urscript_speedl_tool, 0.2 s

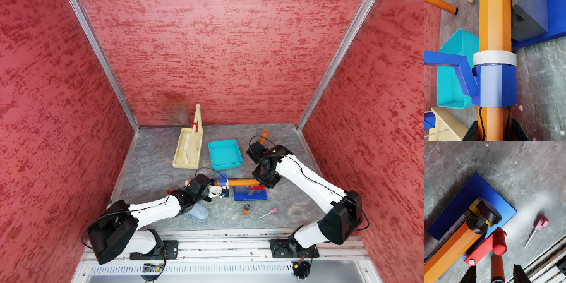R 234 725 357, 13 99 10, 72 -2 -69, 35. L 6 788 382, 51 60 62, 2 71 -70, 28. Camera 888, 0 77 64, 100 0 0

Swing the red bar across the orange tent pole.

speedl(in_tool([0.000, 0.000, 0.000, 0.00, 0.00, 0.00]), a=5) # right
rq_move(163) # right
speedl(in_tool([-0.011, 0.024, 0.015, -0.02, -0.01, 0.05]), a=5) # left
rq_move(255) # left
